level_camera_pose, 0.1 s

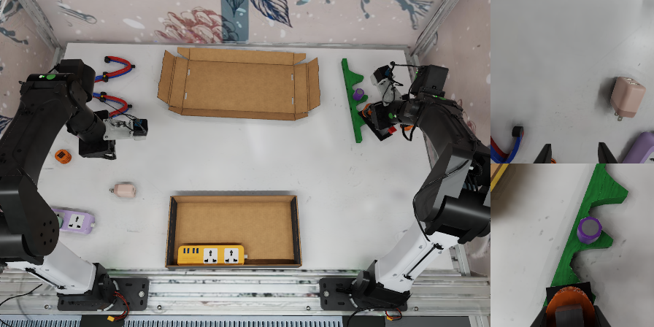R 366 772 479, -22 82 53, 92 1 38, 34. L -305 730 337, 8 100 1, 16 0 -99, 37. Camera 847, 2 92 38, 100 -2 0
R592693370478582553592501538034 L424682334508600501516500401037

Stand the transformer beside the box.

R583689362469579553586499551000 L424682334508600501516500401036
